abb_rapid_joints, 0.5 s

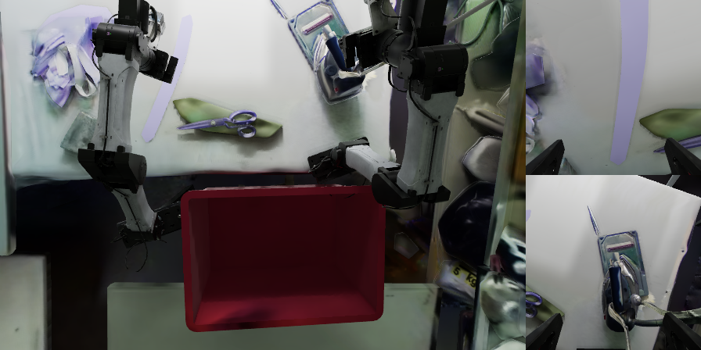R joints -12 76 97 -83 -6 -12, 276 -353 321, 48 1 -88, 1 -100 0, 95. L joints -25 133 127 -82 -1 13, 417 120 119, 4 0 -100, -61 -79 -2, 95. Camera 149 -20 1017, -12 -4 -99, -34 -94 8
T_ROB_R: MoveAbsJ [-12.4,76.2,97.1,-82.8,-6.2,-11.8], vmax, fine, tool0;
T_ROB_R: g_MoveTo 94.6;
T_ROB_L: MoveAbsJ [-24.7,132.7,127.0,-82.4,-0.9,12.9], vmax, fine, tool0;
T_ROB_L: g_MoveTo 94.6;

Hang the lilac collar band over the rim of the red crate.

T_ROB_L: MoveAbsJ [-25.0,133.6,127.7,-84.8,0.0,13.7], vmax, fine, tool0;
